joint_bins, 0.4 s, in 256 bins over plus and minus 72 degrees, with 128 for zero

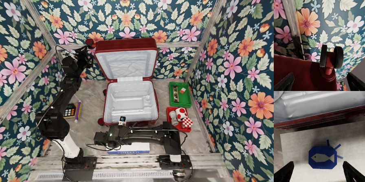R joints 83 106 92 -76 28 92, 126 26 152, 46 -5 -89, -16 -99 -3, 90. L joints -3 102 99 13 13 -94, 560 240 464, 95 -26 16, -15 6 99, 91. Camera -135 -72 897, 64 0 -77, -2 -100 -2

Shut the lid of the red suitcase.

128 128 128 128 128 128 244 128 128 128 128 128 128 249
